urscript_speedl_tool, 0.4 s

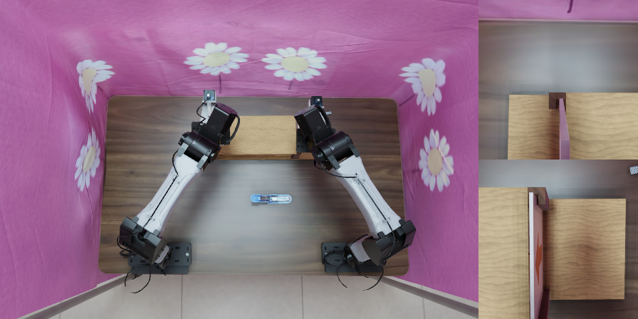R 205 1105 263, 0 93 37, 100 -1 0, 35. L -75 1105 294, -1 86 50, 100 0 1, 3. Camera 1314, 0 99 17, 100 0 0

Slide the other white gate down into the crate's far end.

speedl(in_tool([0.001, 0.000, -0.001, 0.00, 0.00, 0.00]), a=5) # right
rq_move(161) # right
speedl(in_tool([0.000, 0.000, 0.000, 0.00, 0.00, 0.00]), a=5) # left
rq_move(255) # left
